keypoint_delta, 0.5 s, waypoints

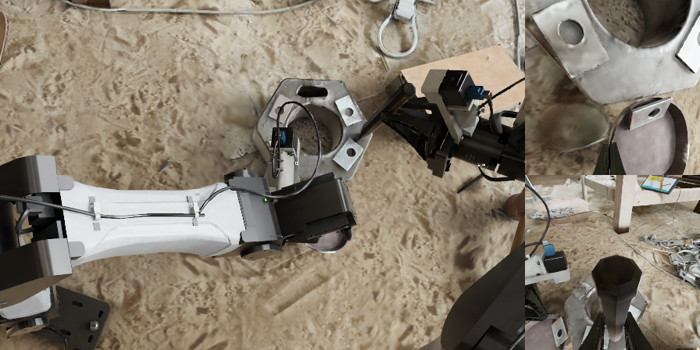R 251 664 305, -83 33 45, 47 -4 88, 20. L 137 794 205, 31 88 35, 95 -30 -9, 4. Camera 851, 12 95 30, 99 -12 0

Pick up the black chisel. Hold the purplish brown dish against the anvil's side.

R486497487510505512490507476 L500500500496501500504499500
